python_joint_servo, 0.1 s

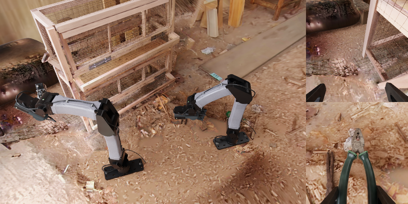R joints 62 92 50 -62 50 112, 206 -185 77, 60 -49 -63, -66 -75 -5, 55. L joints 65 90 96 -61 50 48, 267 589 300, 83 1 -55, 2 -100 2, 92. Camera -607 329 1102, 67 -20 -72, -28 -96 0
right.servo_j([1.086, 1.598, 0.875, -1.074, 0.874, 1.949])
right.gripper.move(0.055)
left.servo_j([1.137, 1.578, 1.674, -1.070, 0.865, 0.835])
left.gripper.move(0.092)

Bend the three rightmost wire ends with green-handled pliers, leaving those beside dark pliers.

right.servo_j([1.047, 1.643, 0.784, -0.970, 0.884, 1.876])
right.gripper.move(0.014)
